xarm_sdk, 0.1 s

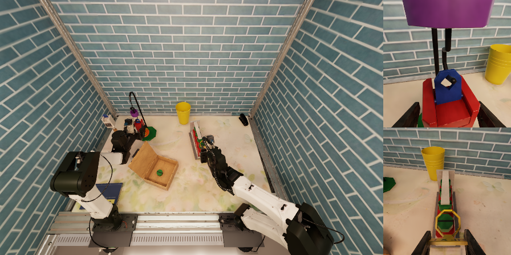R 322 -146 192, 92 17 -35, 19 -98 0, 43. L 489 263 168, 97 -21 -10, -21 -98 1, 70. Camera -58 -60 801, 64 -1 -77, -1 -100 1
right.set_servo_cartesian([321.9, -145.6, 191.5, 180.0, -69.8, 10.7])
right.set_gripper_position(384)
left.set_servo_cartesian([489.4, 263.1, 167.6, 174.8, -84.5, -6.7])
left.set_gripper_position(620)

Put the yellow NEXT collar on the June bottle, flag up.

right.set_servo_cartesian([325.1, -141.1, 191.3, 181.3, -70.5, 10.3])
right.set_gripper_position(335)
left.set_servo_cartesian([489.6, 263.1, 167.5, 174.9, -84.5, -6.9])
left.set_gripper_position(623)
